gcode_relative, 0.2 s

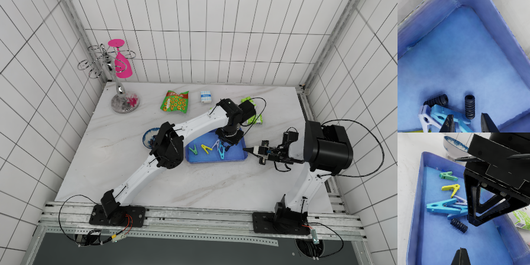R 285 -193 52, 26 95 -18, 88 -15 46, 0. L 324 -121 51, 12 -9 -99, -52 -85 1, 27. Camera -176 -15 833, 57 3 -82, 5 -100 -1

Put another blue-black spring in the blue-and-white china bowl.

T2 G91 G1 X0.0 Y-0.7 Z0.3 A0.0 B0.0 C0.0 S25.5
